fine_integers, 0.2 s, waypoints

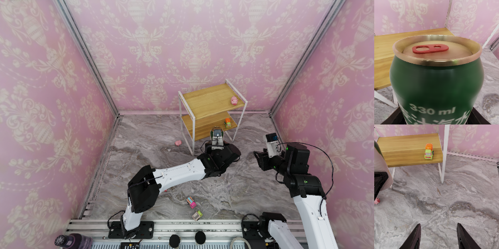R 266 -281 259, 79 21 -58, 26 -97 0, 47. L 342 -99 219, 90 -11 -42, -7 -99 11, 65. Camera -101 42 906, 63 1 -77, 0 -100 -1
26580,-28124,25940,-26678,-3501,-13767,4745,34235,-9917,21926,25370,17,16120,6545

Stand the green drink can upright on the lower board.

26664,-28122,25682,-26753,-3476,-13599,4780,34871,-7166,21773,26179,2220,19163,2457
